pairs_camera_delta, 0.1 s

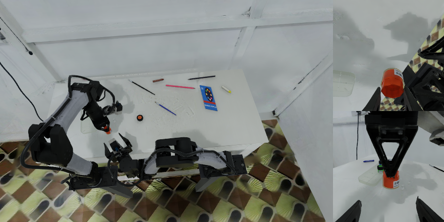R -255 140 910, -58 -71 41, 82 -52 24, 75. L -290 79 910, 17 64 75, 55 57 -61, 30. Camera 959, -2 -48 -88

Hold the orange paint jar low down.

R: position x=-13 y=-18 z=+11 rotation rx=-0.1 ry=+0.0 rz=+0.0 grip=+1 | L: grip=-10
